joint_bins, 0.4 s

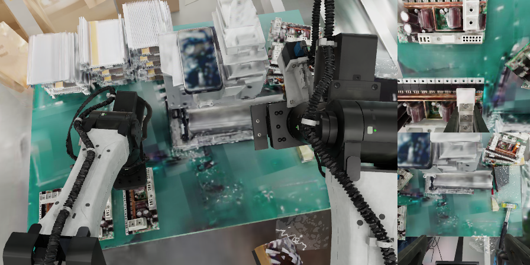R joints -12 76 98 -83 -7 -11, 275 -196 318, 50 1 -87, 1 -100 -1, 94. L joints -13 99 73 -66 -4 -103, 292 100 88, -3 8 -100, 100 0 -3, 15. Camera 62 -15 802, 40 -7 -91, -16 -99 0

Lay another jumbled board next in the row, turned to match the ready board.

128 128 128 128 128 128 255 128 129 127 129 128 128 0
